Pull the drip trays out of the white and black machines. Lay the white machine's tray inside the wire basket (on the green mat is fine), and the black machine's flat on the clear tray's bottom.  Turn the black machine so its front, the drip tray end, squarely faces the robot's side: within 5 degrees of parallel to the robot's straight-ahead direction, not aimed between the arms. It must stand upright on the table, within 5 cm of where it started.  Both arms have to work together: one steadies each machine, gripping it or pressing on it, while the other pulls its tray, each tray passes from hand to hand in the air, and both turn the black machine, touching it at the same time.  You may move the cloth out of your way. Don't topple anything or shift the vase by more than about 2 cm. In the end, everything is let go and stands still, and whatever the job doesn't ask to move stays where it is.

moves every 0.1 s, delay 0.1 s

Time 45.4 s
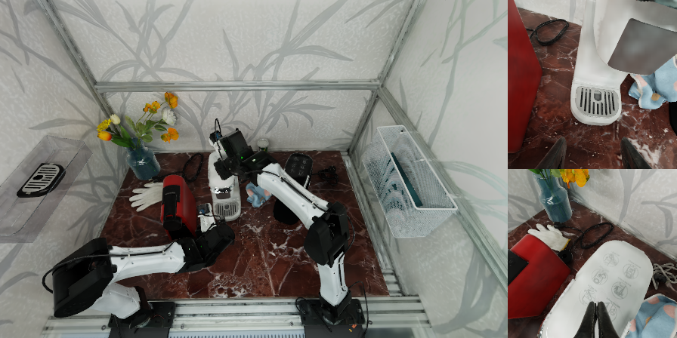C551 R469656384449563559576500566000 L464697351498548588597478515051

L495520514503495491495
L498514514504495491495
L495517513502495493500
L493519510501496495500
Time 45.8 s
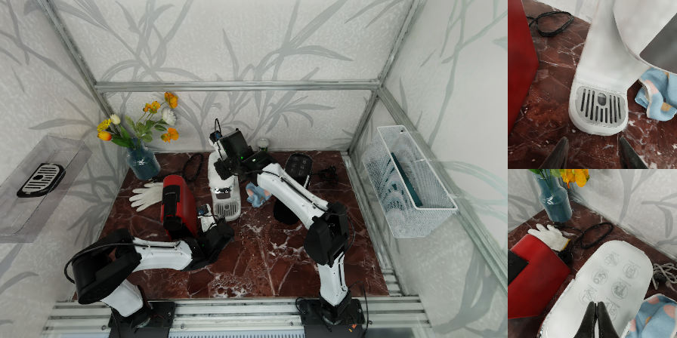C551 R469656384449563559576500566000 L463704356497547588593470520047

L492515508501496496500
L493513506501497497500
L492513505500497498500
L492512504500498498500
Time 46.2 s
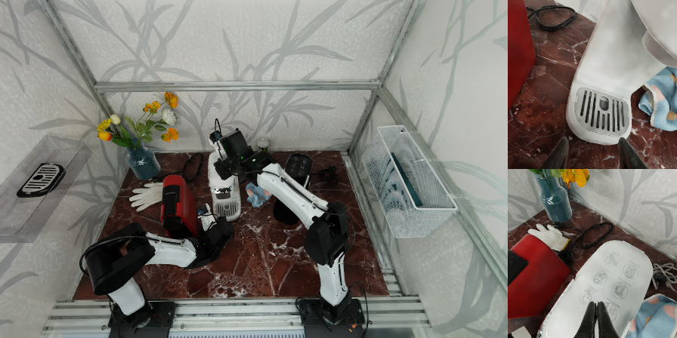C551 R469656384449563559576500566000 L463708359496546589591464522047

L491513504500498499500
L492513503500498499500
L492512501
L491510499
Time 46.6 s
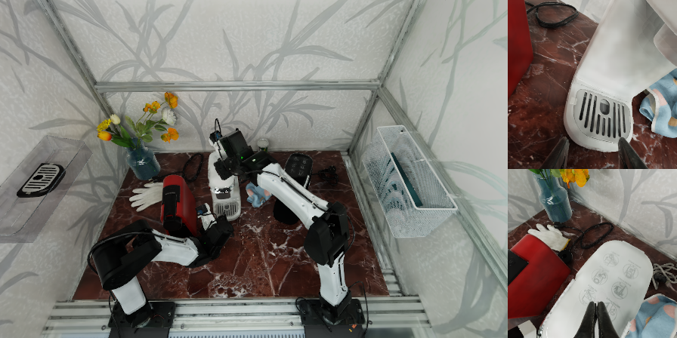C551 R469656384449563559576500566000 L463709361497545589589460524047

L491508498
L490508497498499503500
L490509497498499504500
L490509497498499504500
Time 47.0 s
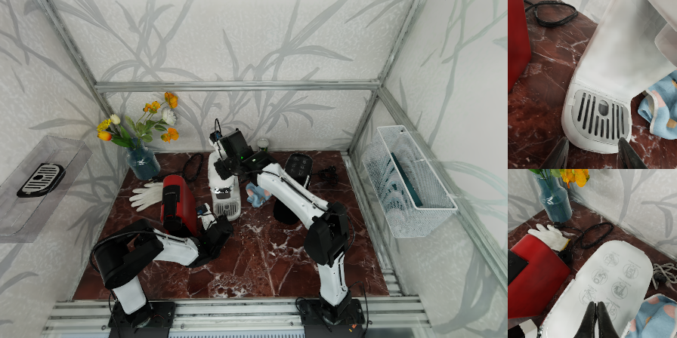C551 R469656384449563559576500566000 L463710361497545589588459524047

L491508497498499504500
L494505498499499503500
L497502499
L498501499
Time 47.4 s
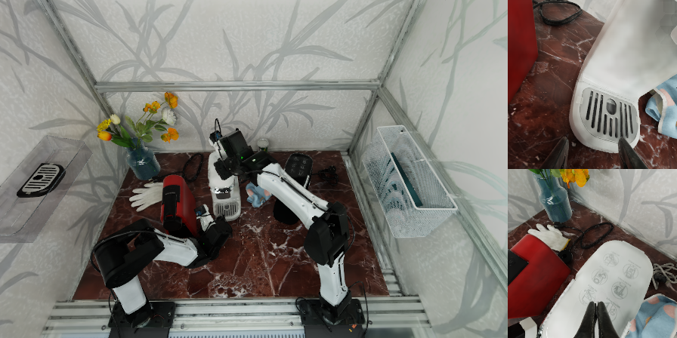C551 R469656384449563559576500566000 L461711361496546589588460525047

L498501499
L498501499
L498500499
hold
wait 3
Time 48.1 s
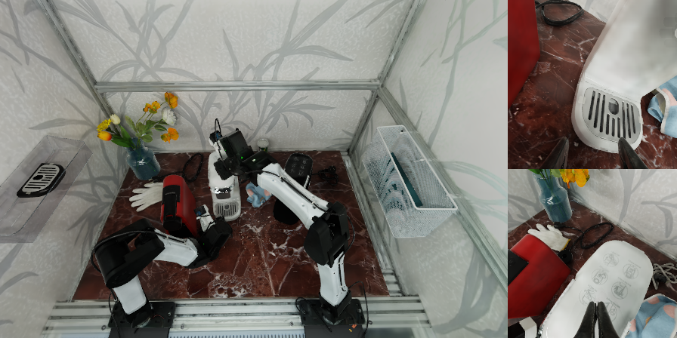C551 R469656384449563559576500566000 L461712361495546589589461525047

hold
hold
hold
R500514501 L498499515500502500500
R501528501 L495499529
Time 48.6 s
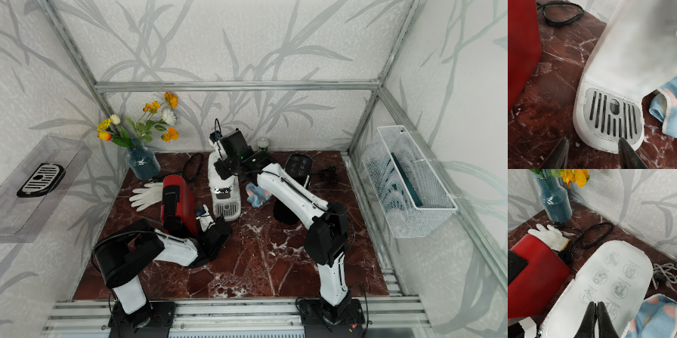C551 R469656385449563559576500566000 L460712361494546589589463525047

R501526501 L497499528500503499500
R499516503 L503496531501505497500
R498508503502500502500 L509493529502507495500
R499511501 L511492531502507495500
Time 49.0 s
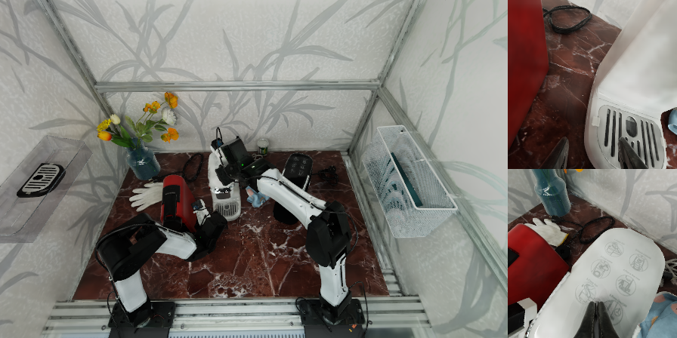C551 R469664384449563559575500566000 L455714368491547588590466528047

R500512500 L510492525502506495500
R501512500 L512497518502506495500
R501512499 L513502513502505495500
R502512499498500498500 L511505512502504495500
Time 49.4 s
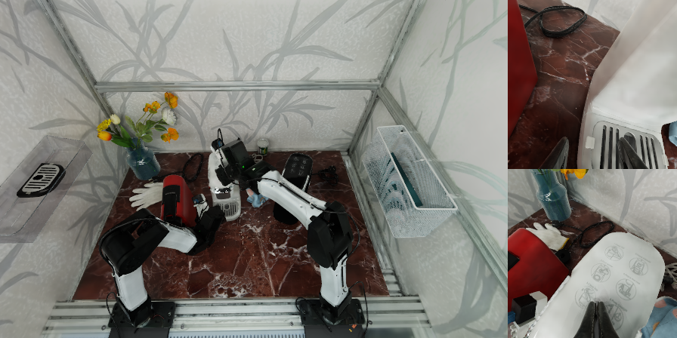C551 R469664385448560560575500566000 L455714373493548588591466525047

R502512499498500498500 L511503512503503495500
R502512498497500498500 L511499512503503494500
R502512498497501497500 L511498512504503494500
R502512498497501497500 L511498512504503494500
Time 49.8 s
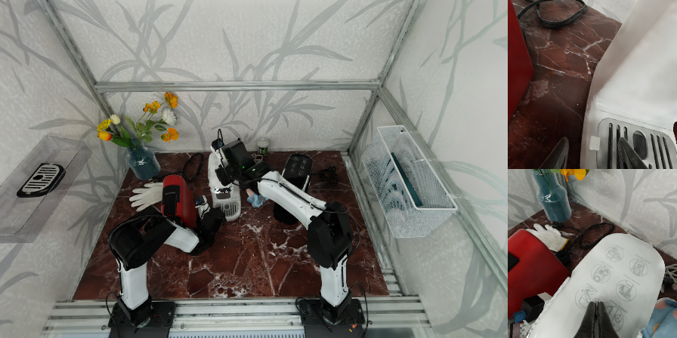C551 R469664385447560561575500566000 L455718374494549587591467525047

R502511498497500497500 L510499511504502494500
R502511498497500497500 L510497510503502494500
R502511498497500498500 L510495509503502495500
R501511497497500498500 L509495507502502495500
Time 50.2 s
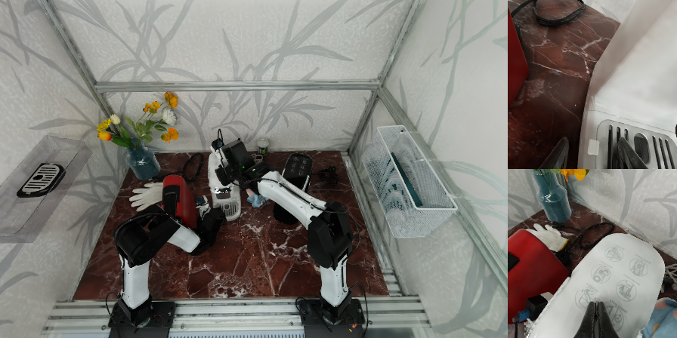C551 R469664385447560561575500566000 L456720375495548588591466524047

R502511498497500498500 L508495507502502495500
R502511498497500498500 L508495507502502495500
R502511498497500498500 L508495507502502495500
R502510498497500498500 L507495506502502496500
R502510498497500498500 L505496505502501497500
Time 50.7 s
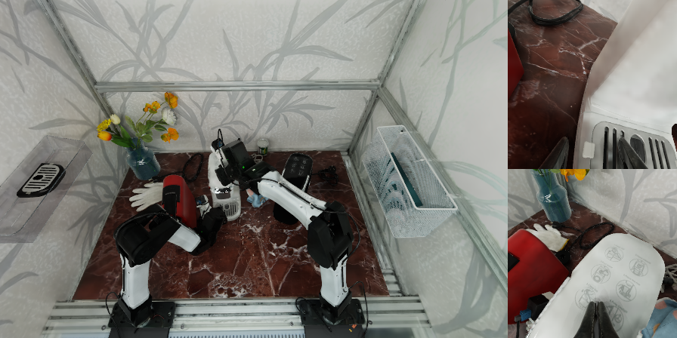C551 R469664385447560561575500566000 L457719376496547588590464523047

R502510498497500498500 L503497503
R502509498498500498500 L501499501
R502509499498500498500
R502508499498500498500
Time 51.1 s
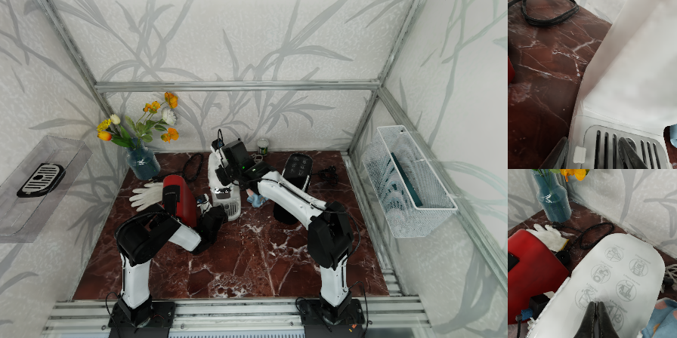C551 R469664385447559561575500566000 L458718377498546589590462522047

R501509499498500498500
R502509499498500498500
R502509499498500498500
R501508499498500498500
R502509499497500497500
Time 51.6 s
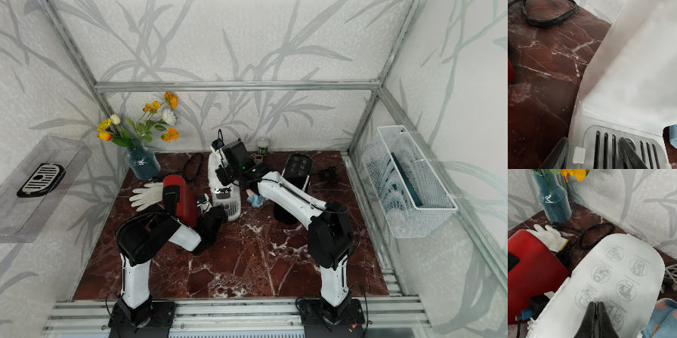C551 R469664385447559561575500566000 L458718377498546589590461522047

R502509499497500497500
R502508499497500498500
R501508499497500498500 L508501500
R501509499498500497500 L517501501
R502508499498500497500 L521501501
R502508499497500497500 L522501499
R501509498497500498500 L523500491499503498500
R501509499497500498500 L525500484499505496500
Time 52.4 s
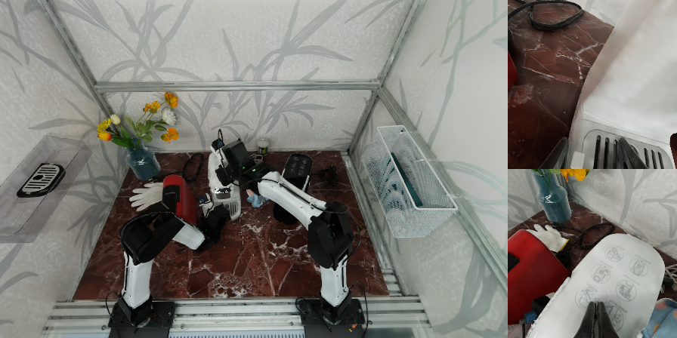C551 R469664385447559561575500566000 L458719378491545589590465527047

R501509499497500498500 L526500478499506496500
R502508499497500498500 L527501473499506495500
R502508499498500497500 L529500471499507495500
R502509499498500497500 L529500470498507494500
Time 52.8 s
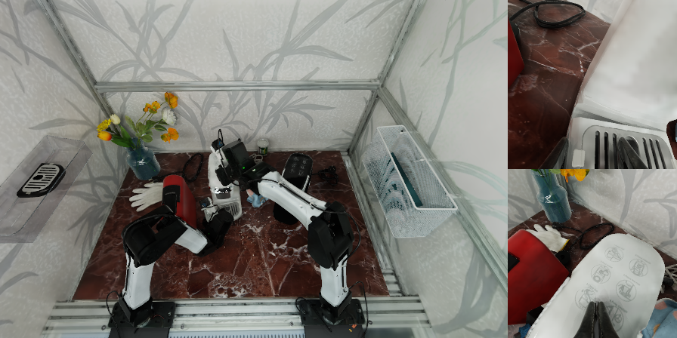C551 R469664385447559561575500566000 L460719373489544589590466528047

R502509499497500497500 L515495471497508494500
R501509499497500498500 L501490473497507495500
R501508499497500498500 L503488473501506497509
R501509499497500498500 L511488476504505500509
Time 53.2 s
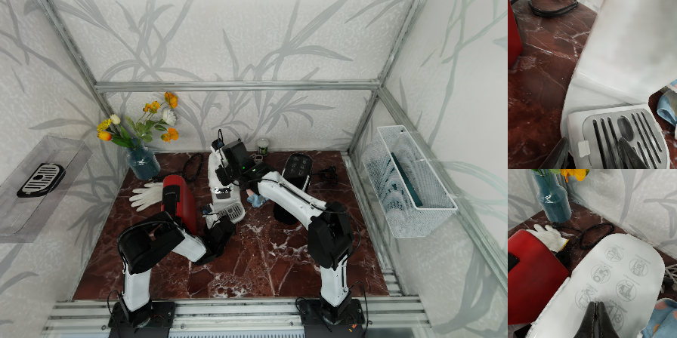C551 R469664385447559561575500566000 L464719366495545589590464523047

R502508499498500497500 L519490479507504501505
R502508499498500497500 L513491486506501501500
R502508499498500498500 L506492490506499501509
R501508498497500498500 L502495491505498503509
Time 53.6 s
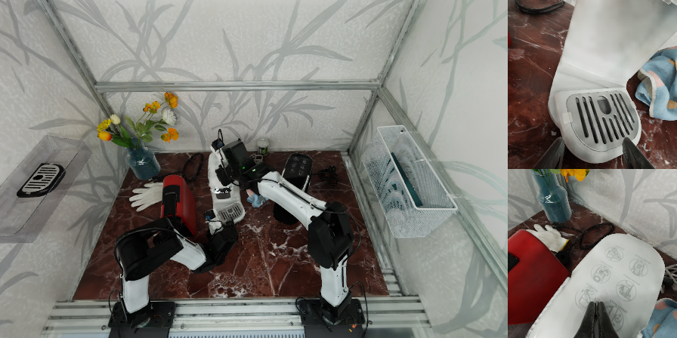C551 R469664385447559561575500566000 L469716359502541591591461516057

R501508498497500498500 L502496490505498503505
R501508499498500498500 L503498489505499504500
R501508499498500498500 L503499490505499504500
R501508499497500498500 L501499491504499504500
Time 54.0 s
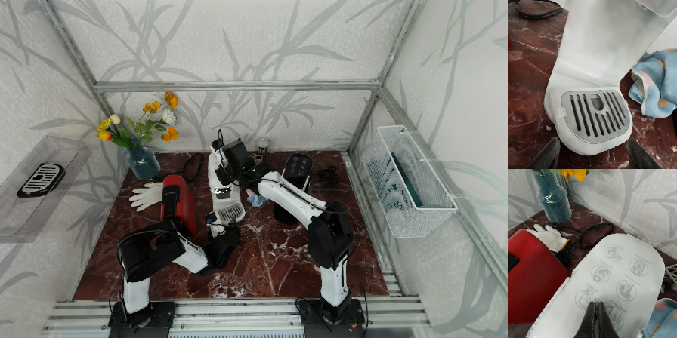C551 R469664385447559561575500566000 L471714358501537593591461514063

R501508499497500498500 L501498491504499504500
R501508499498500498500 L501497492504499504500
R502508499498500498500 L499499494503506526500
R502508499498500498500 L497500496503513547500
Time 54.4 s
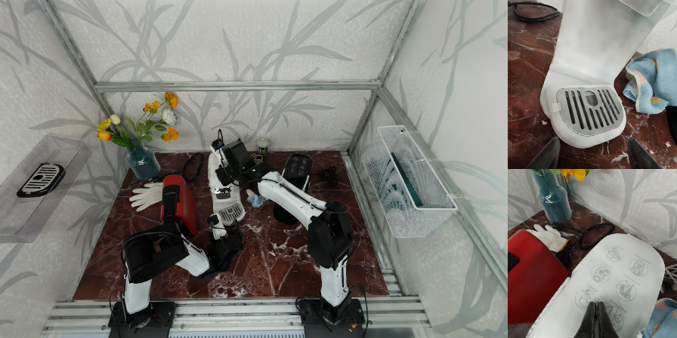C551 R469664385447559561575500566000 L473714356501534594592463512063

R501508499498500498500 L496500497502519565500
R501508499498500498500 L497500497502522573500
R501508499498500498500 L497501497502524578500
R501508499498500498500 L497501496502525580500
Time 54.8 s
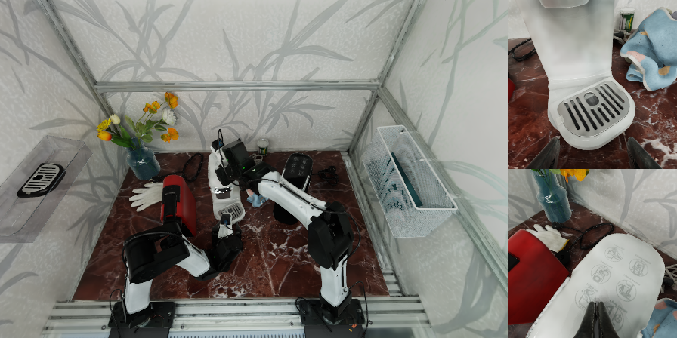C551 R469664385447559561575500566000 L473713356500533594599515494063

R501508499498500498500 L497501496502525581500
R501508498498500498500 L497501497502525582500
R501508499498500498500 L497501497502525582500
R501508498498500498500 L498501496501525582500
